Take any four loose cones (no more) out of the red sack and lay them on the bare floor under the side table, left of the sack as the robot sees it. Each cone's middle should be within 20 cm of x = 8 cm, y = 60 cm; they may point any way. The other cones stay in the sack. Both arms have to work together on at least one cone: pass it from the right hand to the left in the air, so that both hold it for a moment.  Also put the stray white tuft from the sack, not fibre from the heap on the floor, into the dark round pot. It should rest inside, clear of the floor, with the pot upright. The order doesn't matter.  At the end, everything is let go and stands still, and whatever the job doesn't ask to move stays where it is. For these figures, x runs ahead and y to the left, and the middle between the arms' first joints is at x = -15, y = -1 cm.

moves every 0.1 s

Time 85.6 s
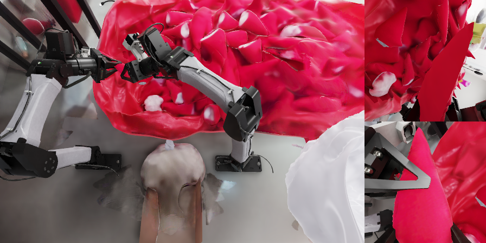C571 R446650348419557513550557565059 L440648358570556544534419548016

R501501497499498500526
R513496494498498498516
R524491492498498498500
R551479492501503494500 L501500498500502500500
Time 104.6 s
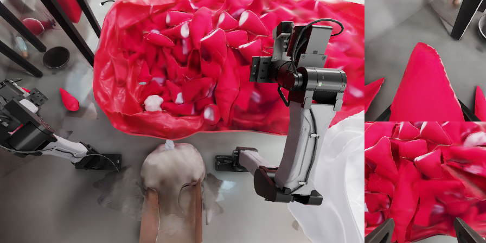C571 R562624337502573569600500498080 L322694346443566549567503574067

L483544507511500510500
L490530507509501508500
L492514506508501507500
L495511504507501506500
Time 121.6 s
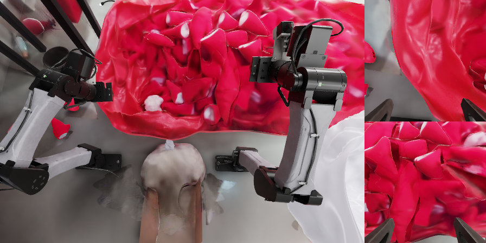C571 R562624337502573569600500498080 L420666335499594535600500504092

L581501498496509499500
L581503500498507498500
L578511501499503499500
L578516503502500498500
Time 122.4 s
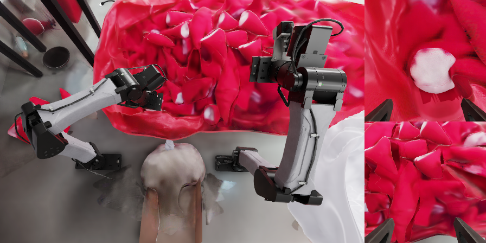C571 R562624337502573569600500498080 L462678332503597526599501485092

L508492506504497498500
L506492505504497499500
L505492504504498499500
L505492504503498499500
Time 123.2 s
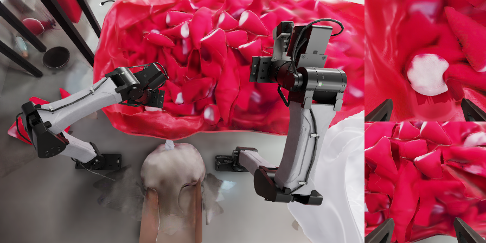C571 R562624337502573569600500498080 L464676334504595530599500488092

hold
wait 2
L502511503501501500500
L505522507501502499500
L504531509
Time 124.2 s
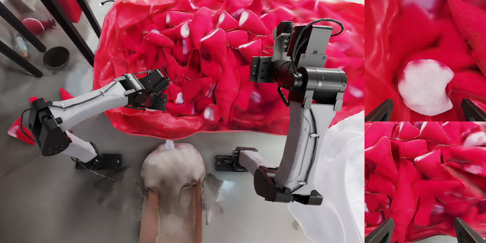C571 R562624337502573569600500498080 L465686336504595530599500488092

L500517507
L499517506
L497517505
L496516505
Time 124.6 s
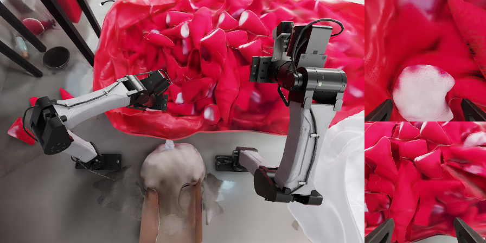C571 R562624337502573569600500498080 L466689337504595531599499488092

L496516504
L496515504499501501500
L496515503
L496512502
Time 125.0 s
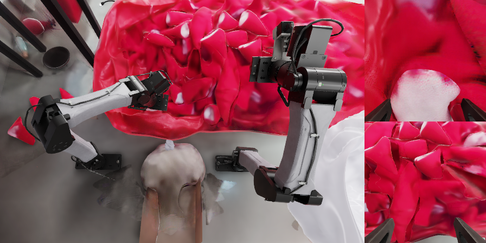C571 R562624337502573569600500498080 L466691338504595531599500488092

L495510501
L495509501
L495508501
L495508500
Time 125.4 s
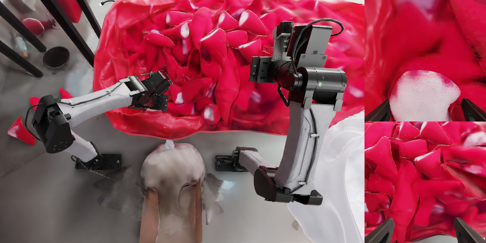C571 R562624337502573569600500498080 L466692338504595531599499488092

L495508500
L496507500
L498504500
hold
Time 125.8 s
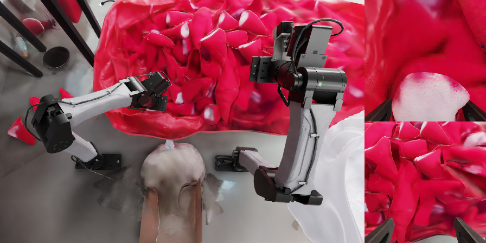C571 R562624337502573569600500498080 L465694338503595530599501487092

hold
hold
hold
L501500499499500500494
L501500499499500500494
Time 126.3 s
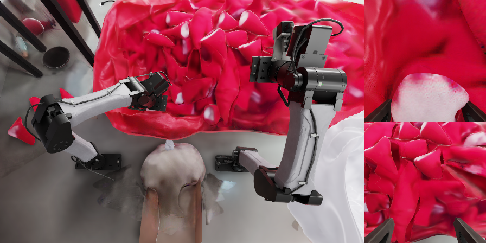C571 R562624337502573569600500498080 L465694338503595530599501487088

L501500499499500500489
L501500499499500500489
L501499499499500500489
L500499499499500500489
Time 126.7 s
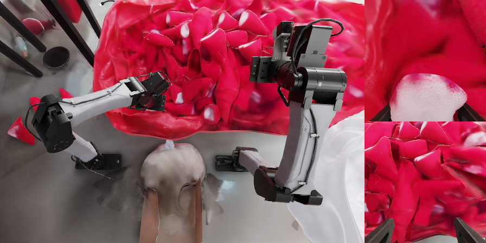C571 R562624337502573569600500498080 L465694338503595530599501487076

L500499499499500500489
L500499499499500500494
L500499499500500500494
L500498500500500500494
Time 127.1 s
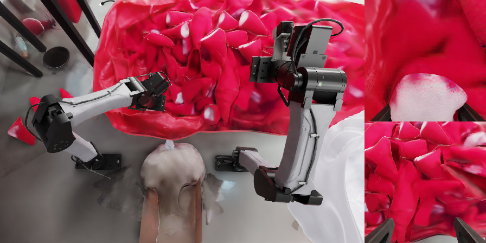C571 R562624337502573569600500498080 L465694338504595530599500487075

L500498500500500500504
hold
L501498500
L501498500
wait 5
L494487496501499502507
L489475492502498505500
L486449487505499504500
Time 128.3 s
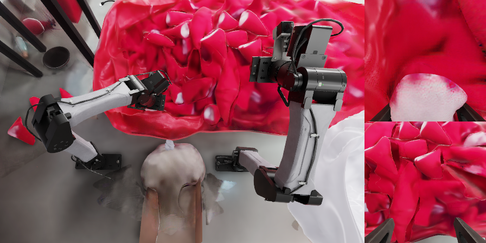C571 R562624337502573569600500498080 L464691337502596529599502487076

L482428484509499503500
L464423484510499501500
L444430486509498500500
L422456490505497502500
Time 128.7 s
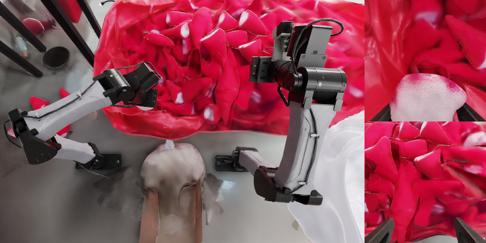C571 R562624337502573569600500498080 L457668333507593537599498487076

L411475495503497503500
L408490496501499504500
L413497493499502503500
L418497497501503502500
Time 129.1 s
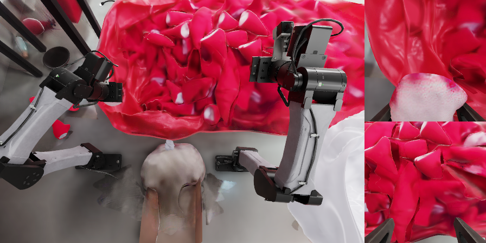C571 R562624337502573569600500498080 L430662335502592540600499498076

L423496501503504500500
L422498508505501501500
L422498515507498501500
L421501525510495503500
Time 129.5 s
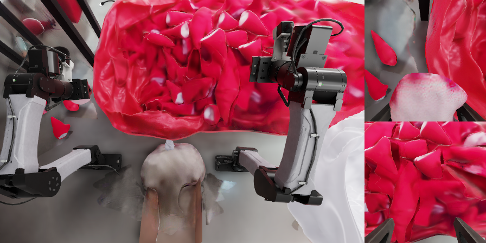C571 R562624337502573569600500498080 L396660336494591542599500515076

L419502536513491504500
L419507549515488505500
L419509557516485506500
L425510566517487507500
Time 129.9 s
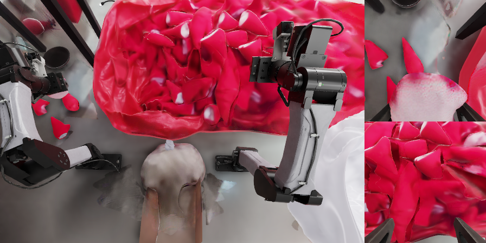C571 R562624337502573569600500498080 L369665346484589543594501534076

L429510572518488509500
L435509579518491510500
L437505584519492511500
L441504588518494511500
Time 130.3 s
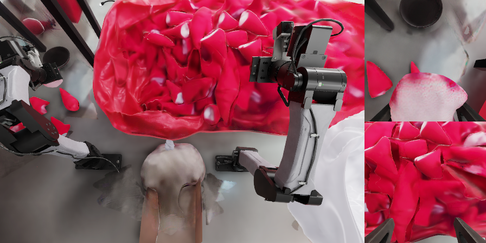C571 R562624337502573569600500498080 L353676366479586547591500541076

L444506588516495511500
L448509587515496511500
L452512586513497511500
L456515584512497510500
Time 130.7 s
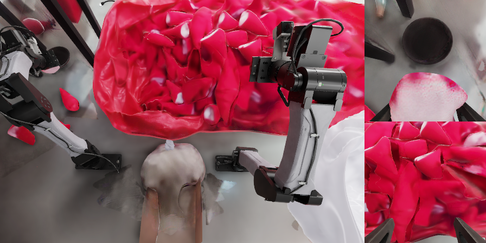C571 R562624337502573569600500498080 L338685390473582551590502543076

L458517584511498510500
L466529574507498507500
L471541563504498505500
L480542542501498503500
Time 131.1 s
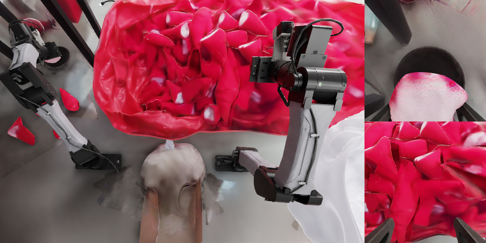C571 R562624337502573569600500498080 L327698412470579554590505543076

L487539526499498501500
L493527514
L494517512500498501500
L496509509
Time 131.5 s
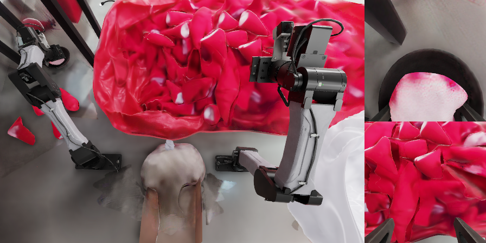C571 R562624337502573569600500498080 L325707417471580552590505543076

L497506507
L499506504
L499505503
L499505503
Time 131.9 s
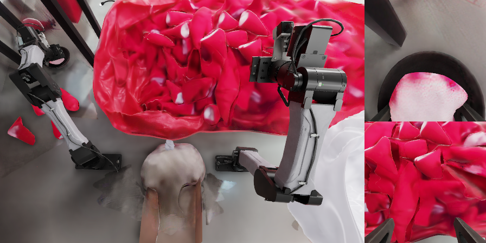C571 R562624337502573569600500498080 L325707417471580552590505543076

L499505504
L499504504
L499502504
L499499504
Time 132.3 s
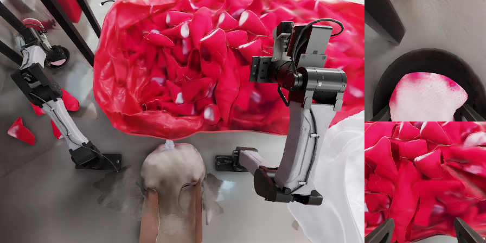C571 R562624337502573569600500498080 L325709417470581551590505544076

L498496504
L498496503
L498496503
L498496503
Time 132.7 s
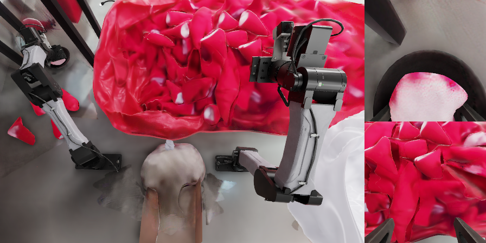C571 R562624337502573569600500498080 L325709418469580551589506544076

L499497502
L499498501
hold
hold
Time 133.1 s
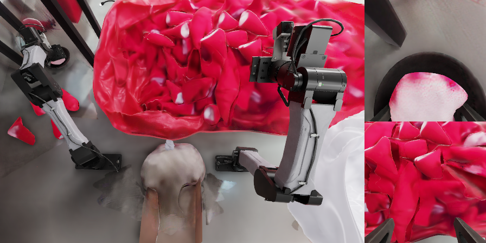C571 R562624337502573569600500498080 L325708418469580552589506545076

hold
L500499500500500500517
L500499500500500500517
L500499500500501500510
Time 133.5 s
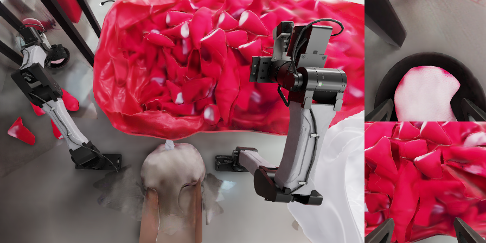C571 R562624337502573569600500498080 L325708418469580552589506545091

hold
L500488501502501501500
L499478503504501502500
L503458495506501503500
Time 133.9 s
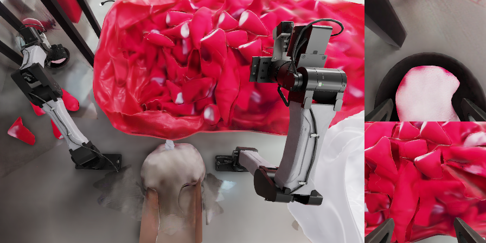C571 R562624337502573569600500498080 L325708418469579552589506545092

L508438487508502503500
L518425466506503502500
L524415452506504501500
L529420439502505499500
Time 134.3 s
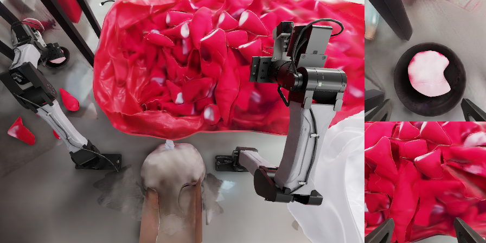C571 R562624337502573569600500498080 L330693407469578554590506544092

L533434433499507496500
L534452424493507493500
L537467415488507490500
L541472411486507489500
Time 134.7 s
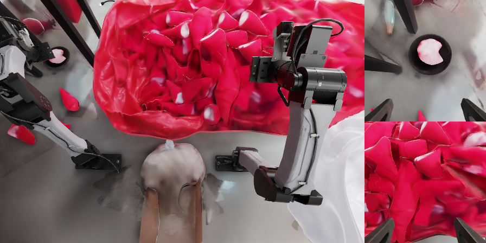C571 R562624337502573569600500498080 L336675391471578555591505542092

L544472409486507488500
L545470410487507489500
L544471412487507489500
L537476425490505491500
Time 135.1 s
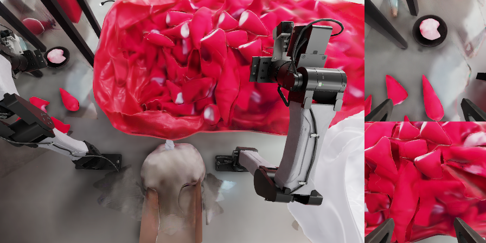C571 R562624337502573569600500498080 L345660366476584549592504538092

L531482438492504492500
L525495457493503492500
L521503471494503492500
L518507480495503493500
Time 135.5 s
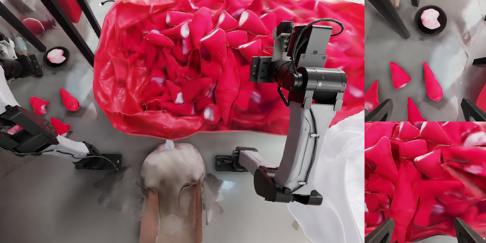C571 R562624337502573569600500498080 L348656357478586546592503538092

L516505484496503494500
L515504485497503495500
L514504485497503495500
L513503487498502496500
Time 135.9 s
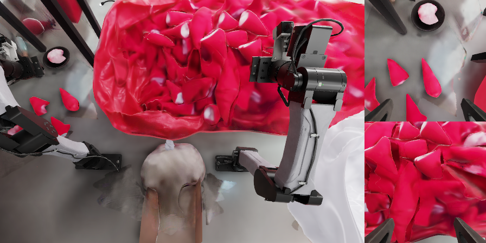C571 R562624337502573569600500498080 L349657355481587545593502537092

L509501490499502497500
L506500495
L502501498
hold
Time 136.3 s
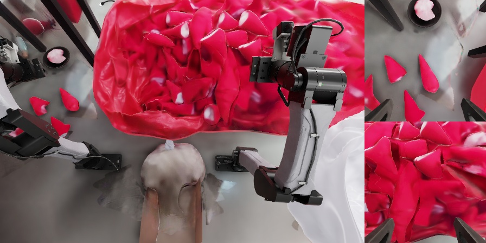C571 R562624337502573569600500498080 L352657353484588544594500535092

hold
hold
hold
hold
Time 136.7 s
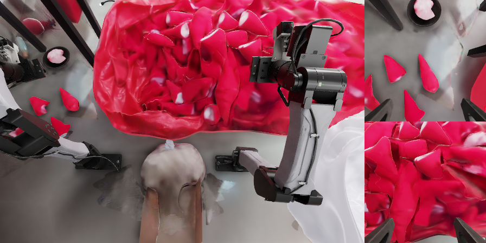C571 R562624337502573569600500498080 L352657353484588544594499535092

hold
hold
hold
hold
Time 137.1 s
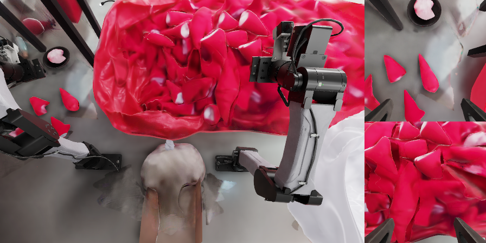C571 R562624337502573569600500498080 L352657353484588544594499535092

hold
hold
hold
hold
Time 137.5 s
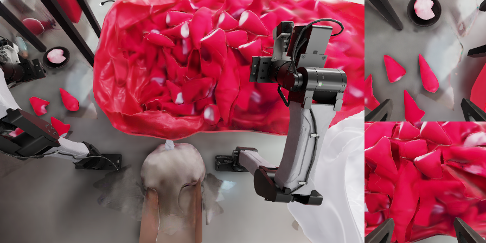C571 R562624337502573569600500498080 L352657353484588544594499535092

done
